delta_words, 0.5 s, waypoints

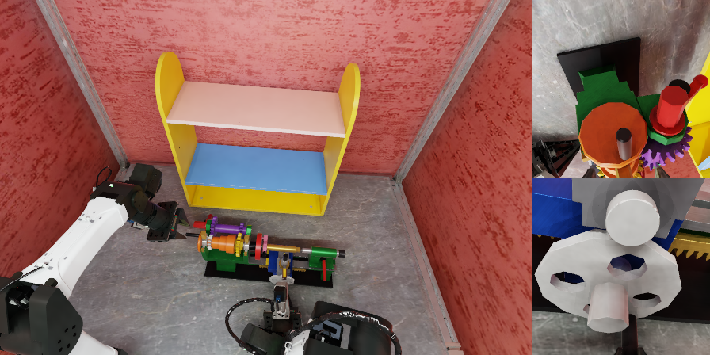R 85 857 285, 17 34 93, 97 -21 -10, 9. L -209 688 400, 45 88 17, 11 -24 96, 35. Camera 882, 2 75 66, 100 -3 0

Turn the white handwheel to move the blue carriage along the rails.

R left 21 away 3 tipnear 1 ccw 1 tipleft 5 close 9 L right 0 tipaway 0 open 1
